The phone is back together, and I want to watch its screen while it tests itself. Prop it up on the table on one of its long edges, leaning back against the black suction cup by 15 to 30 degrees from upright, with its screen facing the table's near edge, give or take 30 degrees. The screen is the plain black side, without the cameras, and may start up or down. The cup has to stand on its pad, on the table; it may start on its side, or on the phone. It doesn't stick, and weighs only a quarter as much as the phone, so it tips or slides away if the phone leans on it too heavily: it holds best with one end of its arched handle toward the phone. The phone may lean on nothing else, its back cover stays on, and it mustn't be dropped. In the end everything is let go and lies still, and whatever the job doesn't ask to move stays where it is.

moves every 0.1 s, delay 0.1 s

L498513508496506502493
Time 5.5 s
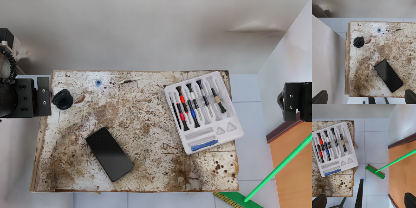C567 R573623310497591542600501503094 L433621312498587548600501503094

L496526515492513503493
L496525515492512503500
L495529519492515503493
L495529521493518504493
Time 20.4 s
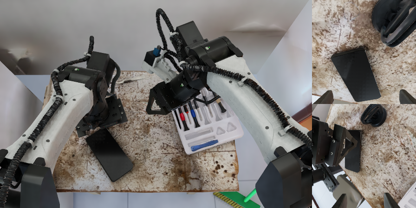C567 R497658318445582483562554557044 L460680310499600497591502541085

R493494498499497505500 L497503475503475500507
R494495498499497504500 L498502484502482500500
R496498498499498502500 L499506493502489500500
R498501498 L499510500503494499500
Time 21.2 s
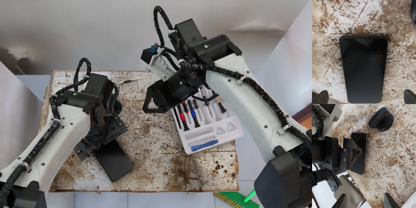C567 R494657318442579481558557558044 L459686302500600498580501560092

L500509500
L499509500
L499511499
L499509499
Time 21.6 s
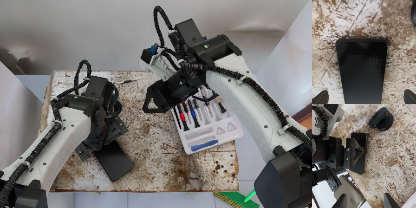C567 R494657318442579481558557558044 L459689303500600500580500560092

L499507498
L499504498
L499503498
L499503497
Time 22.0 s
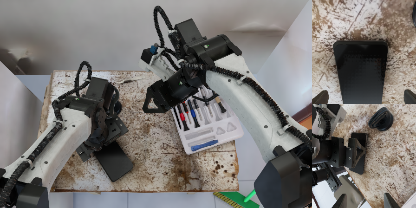C567 R494657318442579481558557558044 L459690303500600501580500560092

L499503497
L499502497
L499502498
L499501498
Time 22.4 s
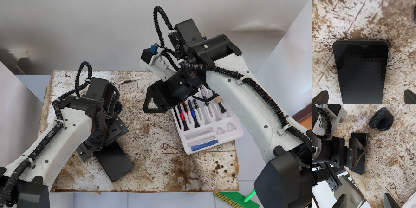C567 R494657318442579481558557558044 L459690303500600500580500560092

L499501498
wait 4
L499506498
L498512498
L498515499
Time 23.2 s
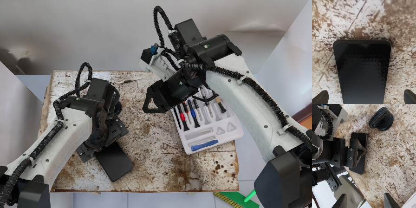C567 R494657318442579481558557558044 L459692301500600497580502560092

L499511504
L500508507503500500500
L500507508504500500500
L499508506503500500500
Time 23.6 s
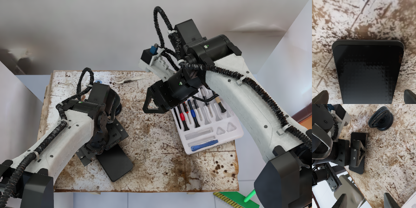C567 R494657318442579481558557558044 L459695300500600497580502560092

L498509505
L498509506
L498508506
L498505507
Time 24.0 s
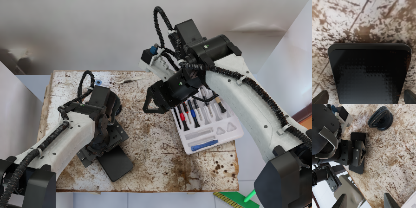C567 R495657318442579481558556558044 L459698300499600496580503560092

L498502507
L498500507
L499500506
L498500505
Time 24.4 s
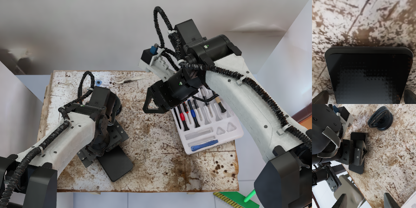C567 R495657318442579481558557558044 L458699300500600497580502560092

L499500505
L499500503
L499500502
hold
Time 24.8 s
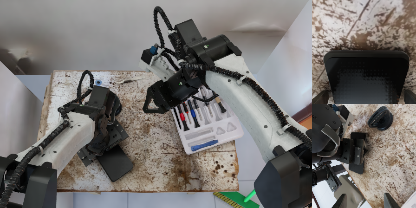C567 R495657318442579481559557558044 L458699301500600499579501561092

hold
hold
hold
L500500500500501500460
L500500500500501500460
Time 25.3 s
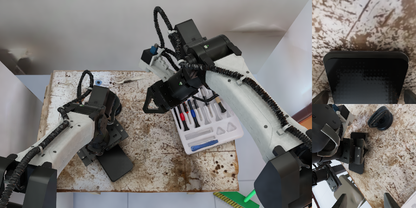C567 R495657318442579481559557558044 L458699301500600499579501561073

L500500500500501500460
L500500500500500500460
L500500500500500500460
L500499500500500500460
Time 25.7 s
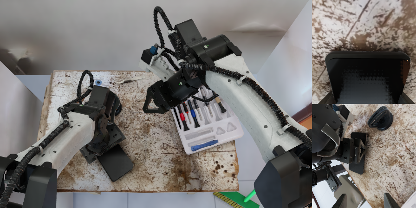C567 R495657318442579481559557558044 L458699301500600499579501561072

L500484501503499497490
L500469502506497495490
L500470502506497495490
L502466505509496491490
L502469508511495488490
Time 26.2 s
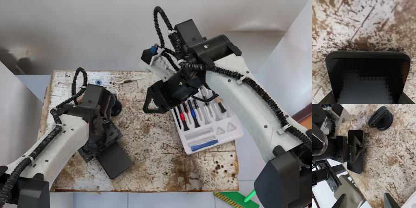C567 R495657318442579481559557558044 L457694303503600505578495563072

L502469513514493485490
L503470515517492483490
L505473518519493481490
L506474522521493480490
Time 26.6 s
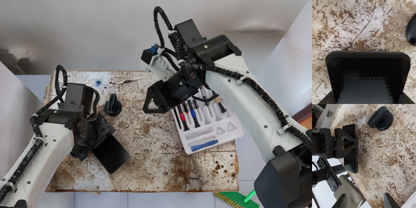C567 R495657318442579481559557558044 L455688305514598517570478568072

L507472528523492480490
L508469531524492480490
R486505501498496503500 L509468531524493480490
R473510503496492505500 L508468530523493481490
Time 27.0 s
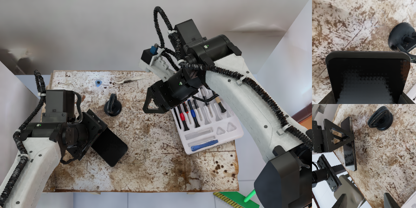C567 R494657318442579481558557558044 L454685309525591533559458569072

R464514504495490507500 L508469528521494483490
R469514505495491507500 L509471524518496487490
R474513504495492507500 L509471523517497488490
R477507505497492507500 L508472521516497489490
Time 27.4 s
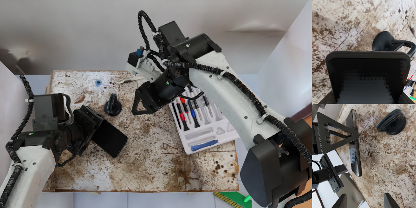C567 R486661318442577473552561560044 L454682313532584544551446567072

R476506506497492507500 L506473520516496489490
R478508502496492506500 L506473519515497490490
R482509500495493505500 L506473518514497491490
R485508500495495505500 L506473518514498492490
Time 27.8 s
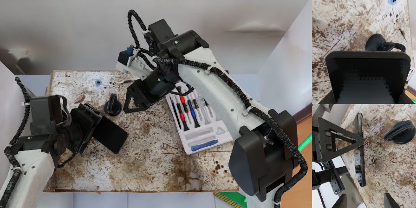C567 R480662319440574469546563562044 L454681314534580549546440566072

R486507501496495505500 L506473517514498492490
R486507501496495505500 L506474516513498492490
R486508502496495505500 L506474516513499493490
R487508501496495504500 L506474515513499493490
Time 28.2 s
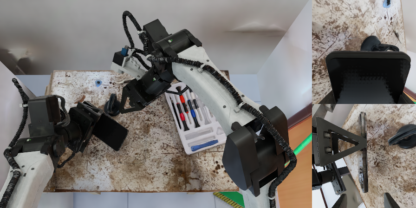C567 R477663320439572466543565562044 L454681316536578552543437565072

R490507500497496503500 L506475514512499494490
R493506500497497503500 L505475513512499494490
R494505499497497503500 L505475513511500495490
R495505500497498503500 L506476512511500495490
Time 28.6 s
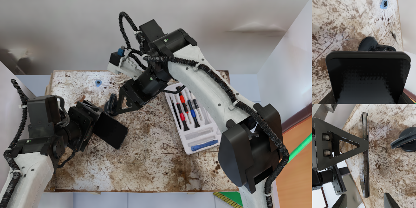C567 R476663320439571465542566562044 L454679316536576554541435564072

R495505501497498503500 L505479511509500496490
R495506501497498503500 L503486509507500497490
R496506501498498502500 L502492506504501499490
R498504500 L501496503
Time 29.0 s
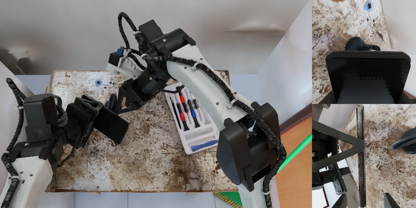C567 R475665320439570463540568562044 L455675319539570560539429558072

L500499501
R500498500
hold
hold
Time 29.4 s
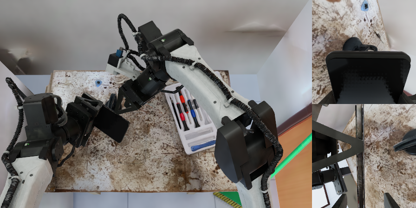C567 R475665319438569462538569562044 L455675319539570560539428558072

hold
R494506496
R489511492
R485514489
R488512492
R489507496502502501495
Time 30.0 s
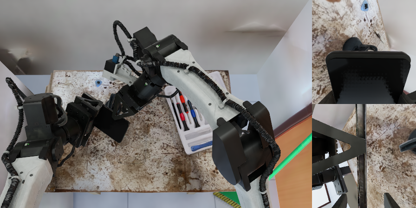C567 R472669315441569458538570561044 L455675319539570560539428558072

R491505500503503501495
R492504499503503501500
R491501498503502501500
R491500499503502501500
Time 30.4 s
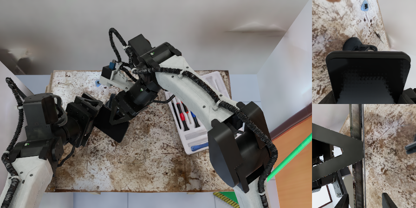C567 R470672314441569458539570560040 L455675319539570560539428558072

R492499499504502501500
R493501499503502501500
R495500499503502501500
R496497501504502501500
